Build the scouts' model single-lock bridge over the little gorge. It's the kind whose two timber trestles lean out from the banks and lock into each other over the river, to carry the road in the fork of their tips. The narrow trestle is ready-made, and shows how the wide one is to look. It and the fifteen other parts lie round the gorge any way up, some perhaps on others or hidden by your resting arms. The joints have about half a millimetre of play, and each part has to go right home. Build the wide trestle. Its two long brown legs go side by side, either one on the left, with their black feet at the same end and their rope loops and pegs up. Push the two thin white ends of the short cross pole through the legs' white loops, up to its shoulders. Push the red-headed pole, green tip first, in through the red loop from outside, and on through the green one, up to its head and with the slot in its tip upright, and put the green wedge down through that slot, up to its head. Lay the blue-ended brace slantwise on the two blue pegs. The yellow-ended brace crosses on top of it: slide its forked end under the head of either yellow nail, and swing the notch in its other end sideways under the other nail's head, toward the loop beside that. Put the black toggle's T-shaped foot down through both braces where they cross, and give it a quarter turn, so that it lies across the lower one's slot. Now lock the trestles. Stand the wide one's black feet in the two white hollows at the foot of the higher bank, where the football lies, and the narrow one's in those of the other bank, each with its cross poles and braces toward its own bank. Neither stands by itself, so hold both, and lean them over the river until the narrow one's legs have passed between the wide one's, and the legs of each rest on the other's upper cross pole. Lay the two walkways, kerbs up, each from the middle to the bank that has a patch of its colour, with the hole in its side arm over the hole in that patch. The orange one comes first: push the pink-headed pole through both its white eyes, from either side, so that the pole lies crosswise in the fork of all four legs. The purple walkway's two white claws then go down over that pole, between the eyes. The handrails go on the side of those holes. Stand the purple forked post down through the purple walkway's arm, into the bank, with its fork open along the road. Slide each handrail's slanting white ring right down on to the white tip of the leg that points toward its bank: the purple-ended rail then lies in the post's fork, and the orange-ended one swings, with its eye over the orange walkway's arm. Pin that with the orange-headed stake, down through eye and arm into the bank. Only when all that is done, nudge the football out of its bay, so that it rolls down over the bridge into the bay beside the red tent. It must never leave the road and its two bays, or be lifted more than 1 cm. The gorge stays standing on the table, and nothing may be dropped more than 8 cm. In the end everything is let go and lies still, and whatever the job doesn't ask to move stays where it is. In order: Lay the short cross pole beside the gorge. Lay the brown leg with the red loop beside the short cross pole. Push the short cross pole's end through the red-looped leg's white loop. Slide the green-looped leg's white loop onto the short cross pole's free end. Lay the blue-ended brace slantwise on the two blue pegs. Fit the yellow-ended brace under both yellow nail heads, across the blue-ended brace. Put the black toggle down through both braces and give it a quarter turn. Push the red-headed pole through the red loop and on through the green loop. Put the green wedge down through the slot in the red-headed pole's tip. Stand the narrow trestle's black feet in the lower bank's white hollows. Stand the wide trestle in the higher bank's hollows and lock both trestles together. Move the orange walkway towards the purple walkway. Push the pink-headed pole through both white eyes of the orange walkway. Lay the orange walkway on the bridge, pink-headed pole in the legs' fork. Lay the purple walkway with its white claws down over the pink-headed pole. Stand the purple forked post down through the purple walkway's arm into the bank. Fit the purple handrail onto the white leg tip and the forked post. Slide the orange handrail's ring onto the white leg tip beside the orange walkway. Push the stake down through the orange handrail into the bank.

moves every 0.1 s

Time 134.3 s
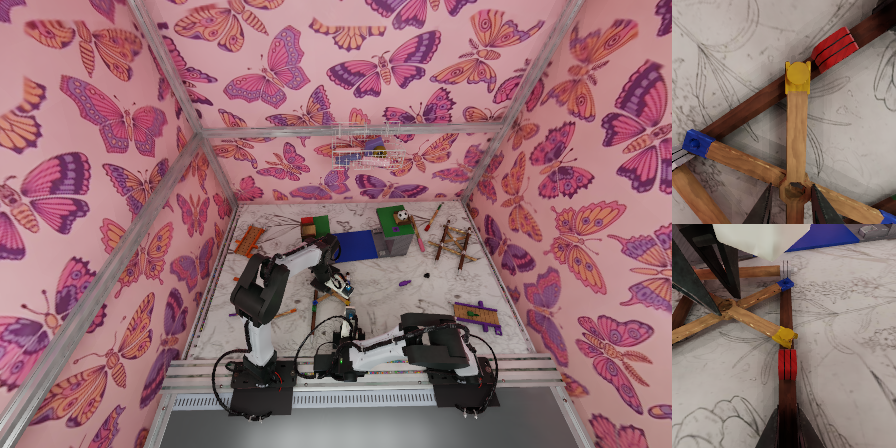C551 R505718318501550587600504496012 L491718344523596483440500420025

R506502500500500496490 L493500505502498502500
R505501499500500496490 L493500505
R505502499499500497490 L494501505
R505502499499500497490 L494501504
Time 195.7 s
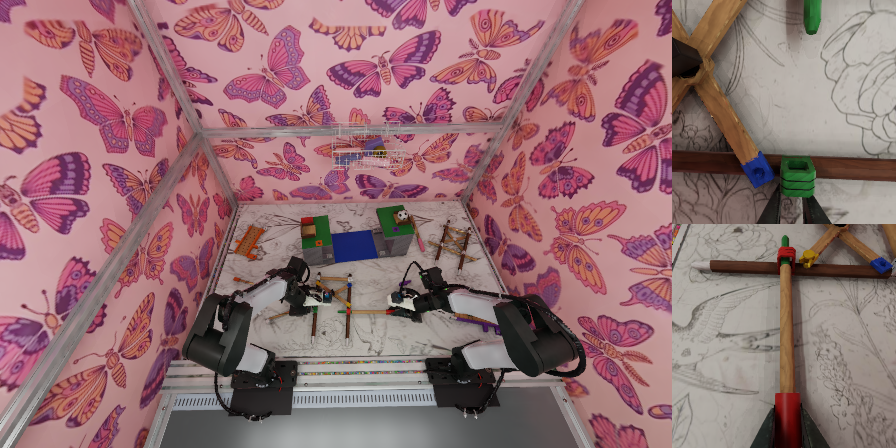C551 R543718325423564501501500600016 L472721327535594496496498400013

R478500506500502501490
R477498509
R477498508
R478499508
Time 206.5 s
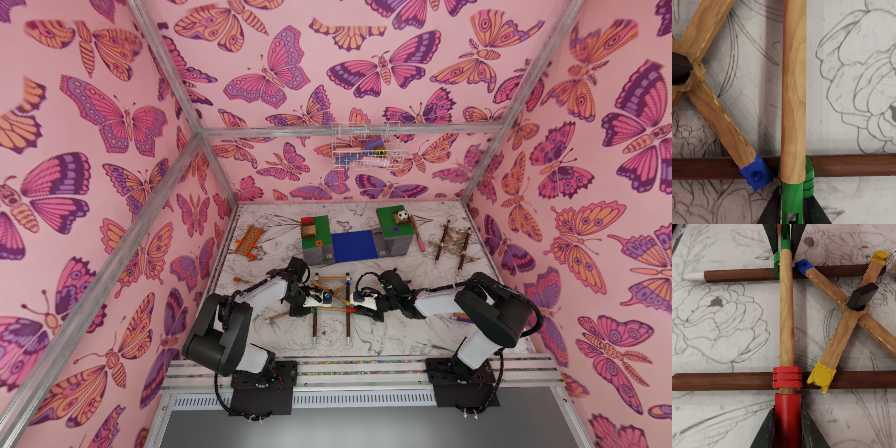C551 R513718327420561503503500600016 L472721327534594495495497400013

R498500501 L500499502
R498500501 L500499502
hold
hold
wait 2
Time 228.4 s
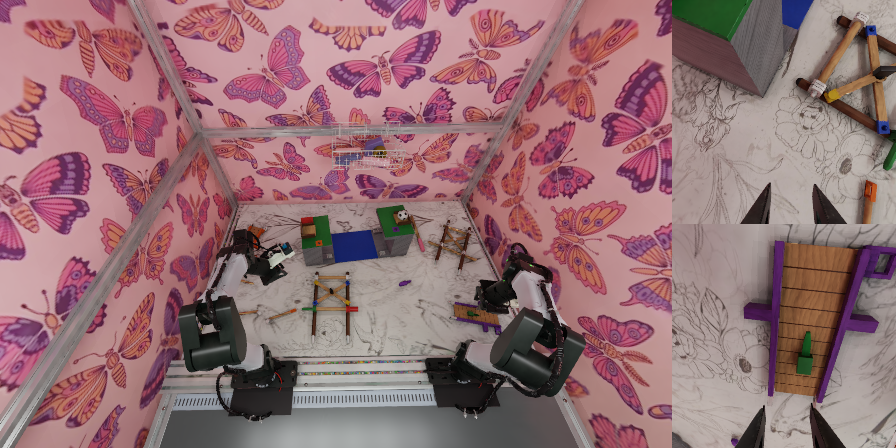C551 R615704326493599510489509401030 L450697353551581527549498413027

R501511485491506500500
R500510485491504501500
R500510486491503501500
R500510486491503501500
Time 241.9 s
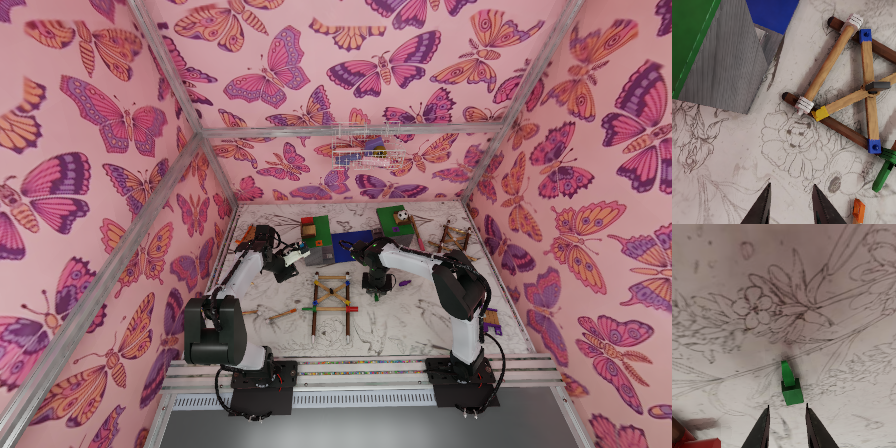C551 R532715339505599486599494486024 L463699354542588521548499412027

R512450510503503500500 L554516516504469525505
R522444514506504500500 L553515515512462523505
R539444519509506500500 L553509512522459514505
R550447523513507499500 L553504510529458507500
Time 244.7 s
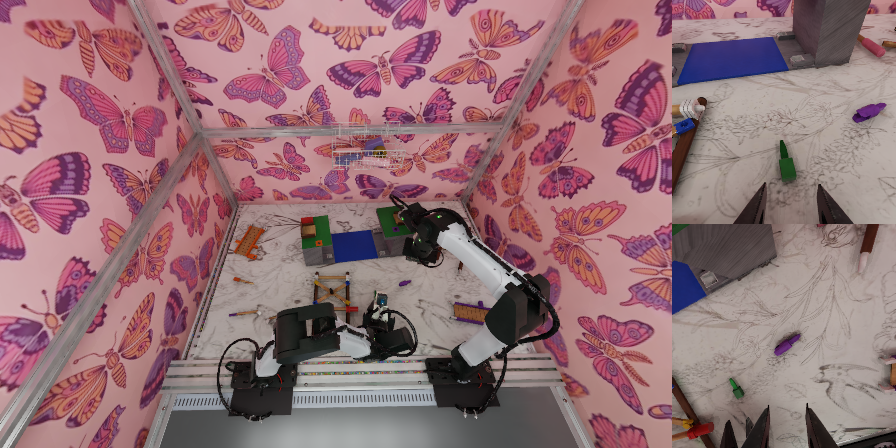C551 R562681355506598517594500467024 L534714332517538591598499482033

L500503499
L500502499
hold
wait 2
L503500500499498500500
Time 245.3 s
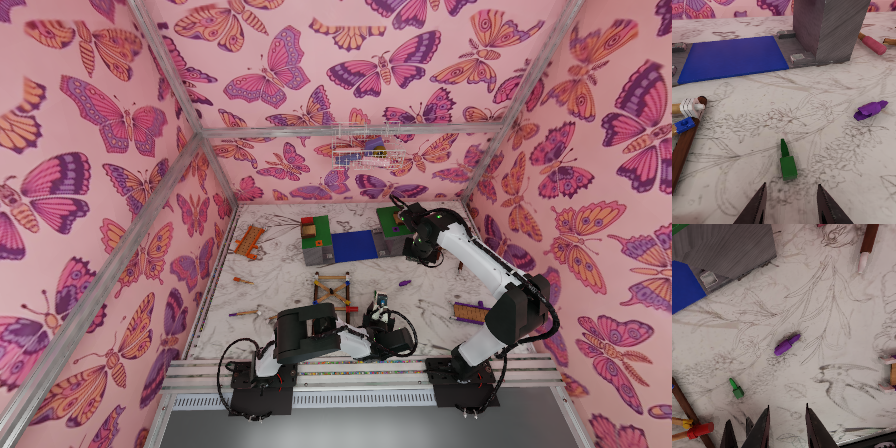C551 R562681355506598517594500467024 L533714332517538591598500482033

L506499500498495499500
L507497499498491498500
L506494498499488498500
L499494498500487500500
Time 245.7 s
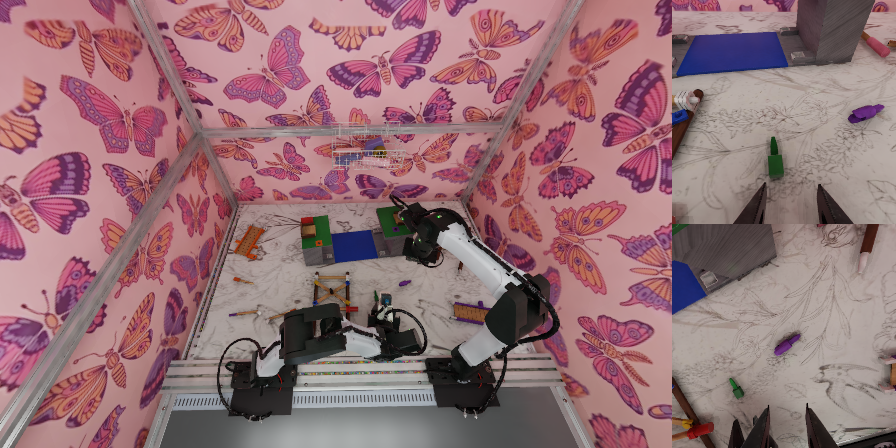C551 R562681355506598517594500467024 L537714331511540591599496489033

L493496499501487502500
L488499502502489503500
L487501505502490504500
L488501507502492504500
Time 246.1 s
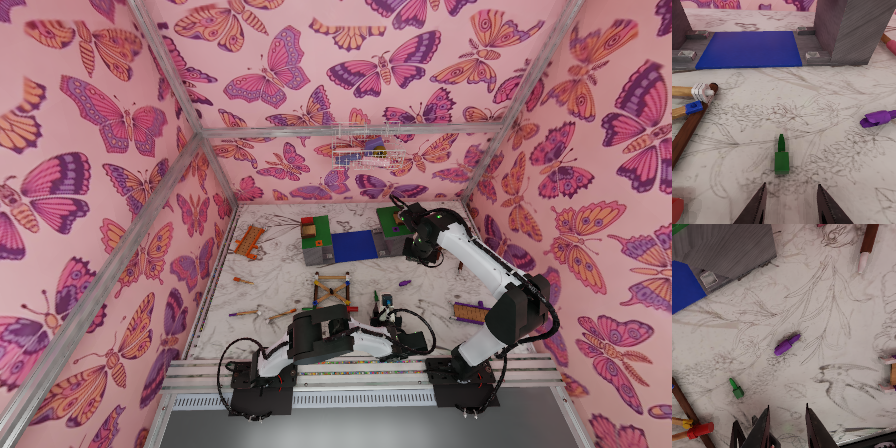C551 R562681355506598517594500467024 L536715331501540592600498499033

L492500508502493503500
L494497507502495502500
L495496506502497501500
L496495506502498501500
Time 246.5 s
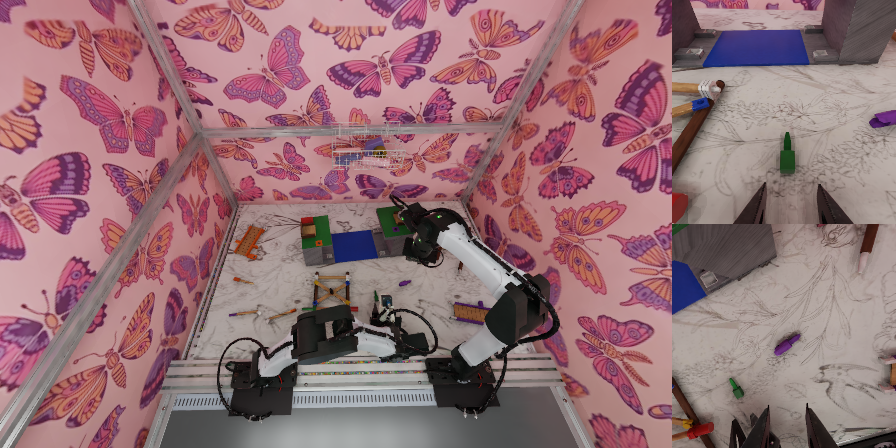C551 R562681355506598517594500467024 L535715331498540592600499502033

L497495506
L497495506
L497495506
L497496505
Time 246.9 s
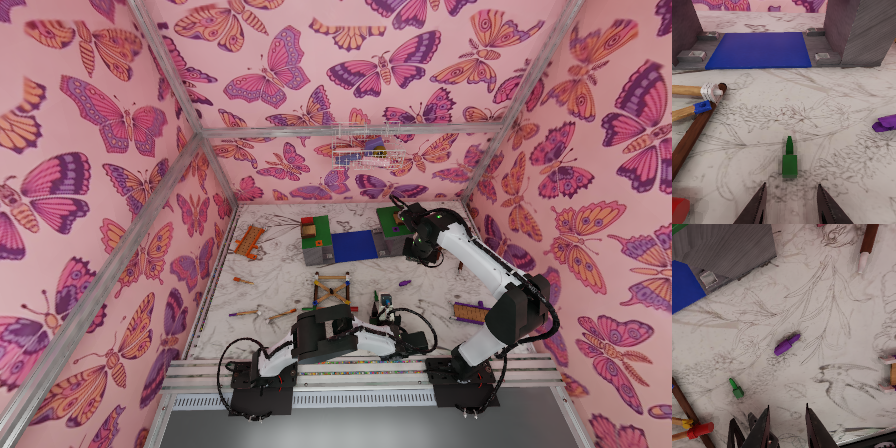C551 R562681355506598517594500467024 L534715332497539592600500503033

L499496503
L500497501
L501498500
L501498500
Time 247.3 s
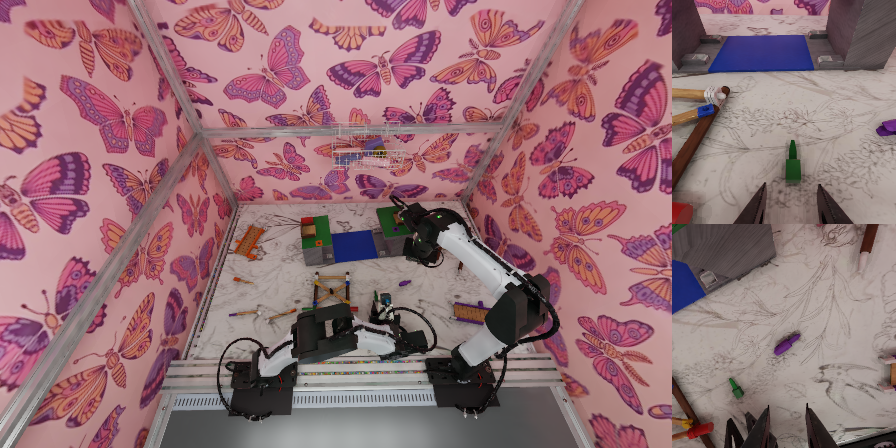C551 R562681355506598517594500467024 L534715333496538592600500504033

L501498500
L501498500
L501498499
L501499499
L501499499
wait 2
L498505505500499499500
L497511510501499498500
L496512511
L495515512
L497516510
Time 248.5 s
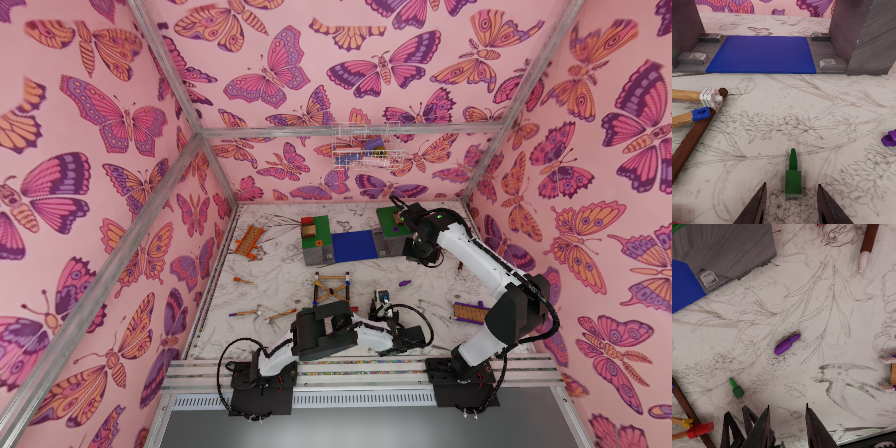C551 R562681355506598517594500467024 L534716336496538593600497505033

L498517509500501500500
L498518508
L497519506
L499518506
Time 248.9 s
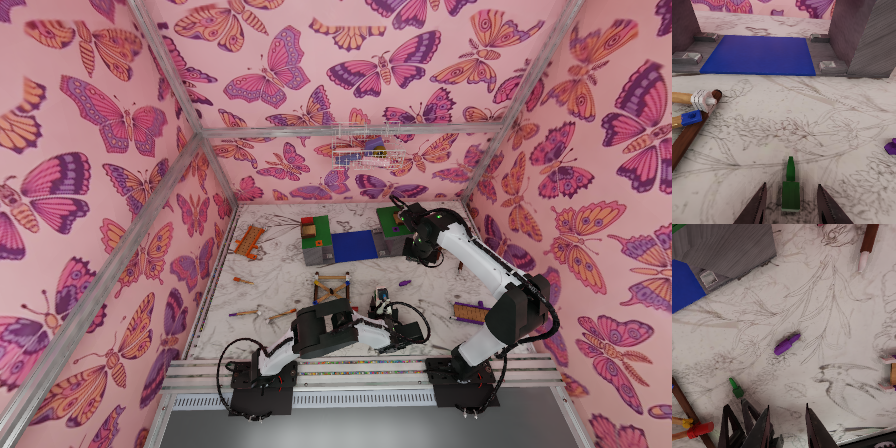C551 R562681355506598517594500467024 L534717339497537593600496505033

L499518506500501501500
L499519506
L498518505
L498515503
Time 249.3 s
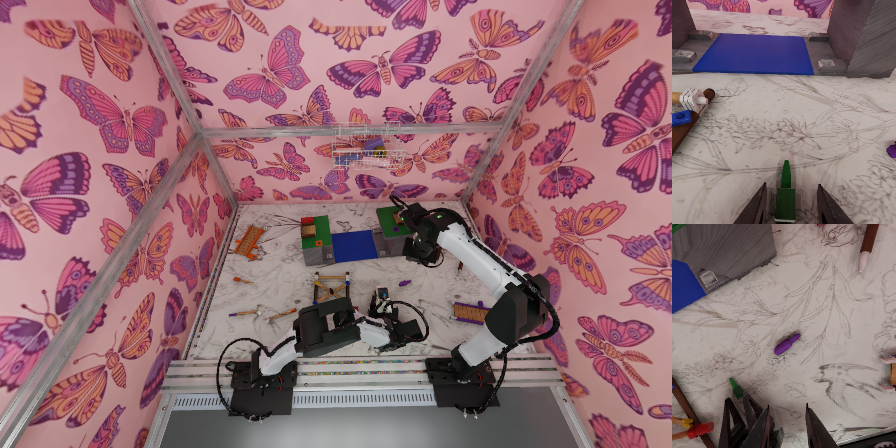C551 R562681355506598517594500467024 L535719340497536593600495505033

L497513501
L496513500
L496513500
L496513500
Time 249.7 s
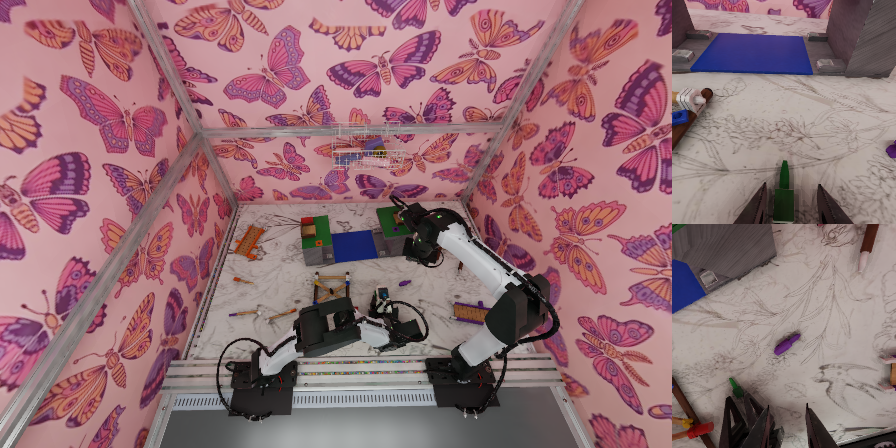C551 R562681355506598517594500467024 L535720341498536593600495504033

L496512500
L497508500
L499503500
hold
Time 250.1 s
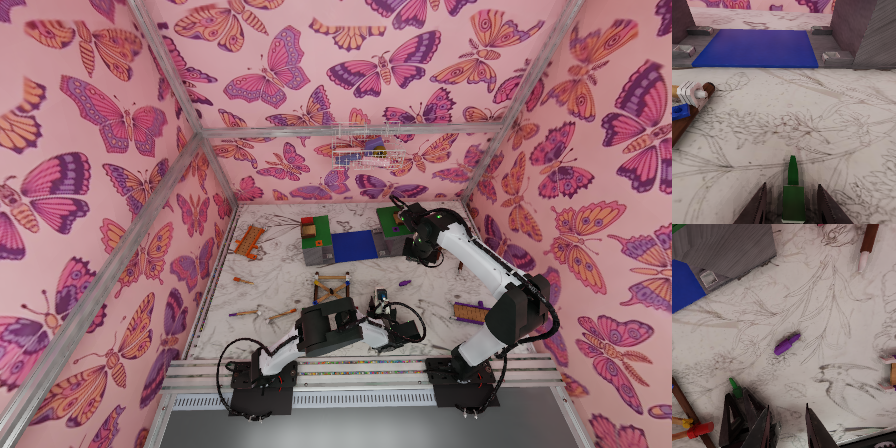C551 R562681355506598517594500467024 L534722341497536593600497504033

L501500500499501499466
L501500500499500499466
L501500500499500499486
L501500500499500500487
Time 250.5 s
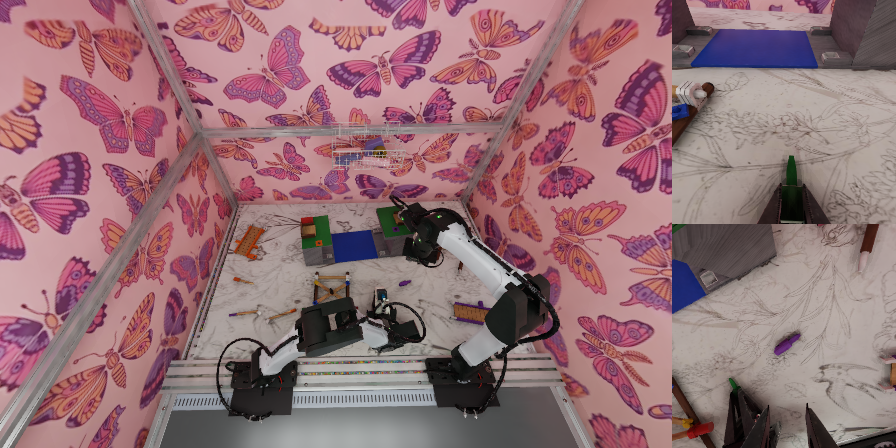C551 R562681355506598517594500467024 L534722341497536593600497504013

L501500500499500500487
hold
L503491501499500498490
L505481502499500497490
L504473501499500497490
L503465501500500497490
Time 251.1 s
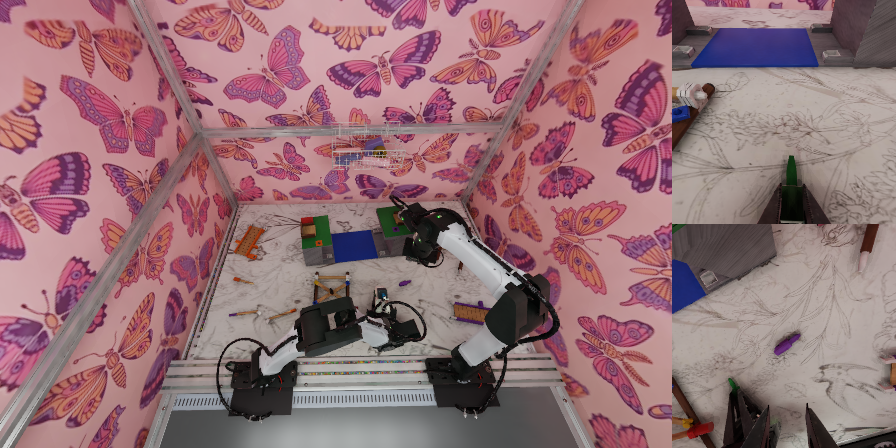C551 R562681355506598517594500467024 L533721341497538593600499504013

L502462500501500497490
L502463499501500498490
L502472499
L502479499
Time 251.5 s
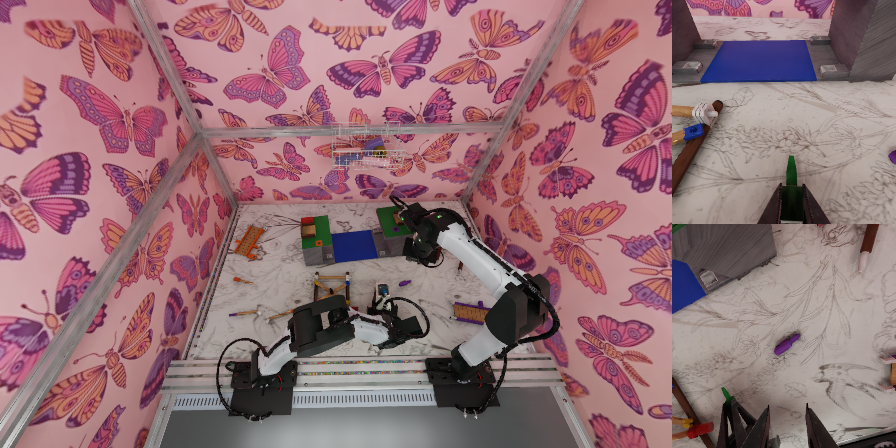C551 R562681355506598517594500467024 L533715341496538592600500504013

L503484499502500497490
L504484499502500496490
L505484500502500496490
L505484499502500496490
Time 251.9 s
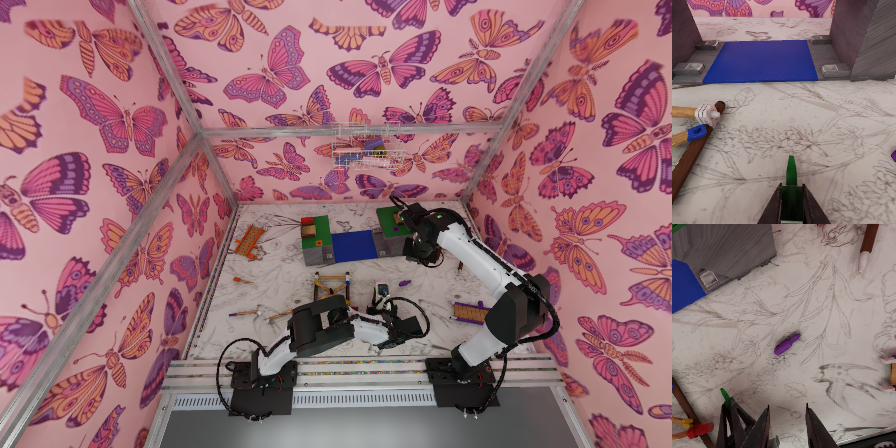C551 R562681355506598517594500467024 L533715341496538592600501504013

L504484500502500496490
L504487500502500496490
L502492501
L501498501
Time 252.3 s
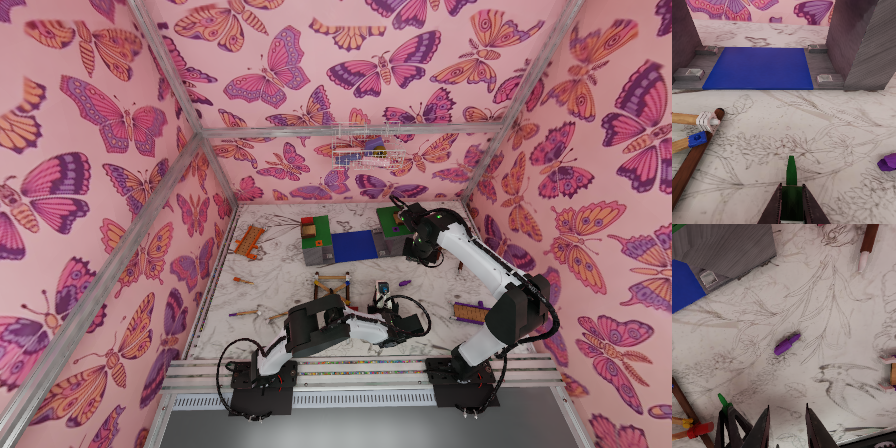C551 R562681355506598517594500467024 L534711341497538593600497504013

hold
hold
L490494510495499504490
L479487519489499508490
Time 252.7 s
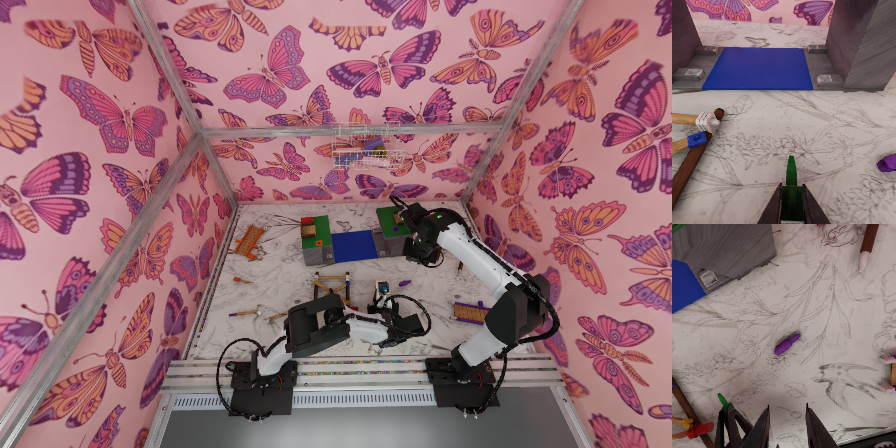C551 R562681355506598517594500467024 L533710342497539592600498505013

L459483526477499513490
L444483529467500517490
L432491518459502519490
L427502504453505520490
